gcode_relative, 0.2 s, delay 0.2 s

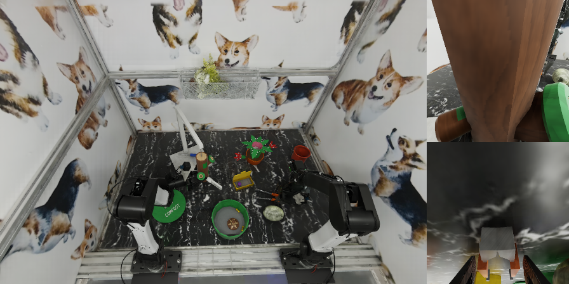R 263 -249 16, 9 38 -92, -97 24 1, 51. L 336 118 134, 36 -93 -7, -93 -36 0, 50. Camera -129 70 893, 66 -1 -75, -2 -100 -1

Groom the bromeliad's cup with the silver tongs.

T1 G91 G1 X1.9 Y-0.2 Z1.6 A0.0 B0.2 C0.0 S52.5
T2 G91 G1 X0.0 Y0.0 Z0.0 A0.0 B0.0 C0.0 S39.4
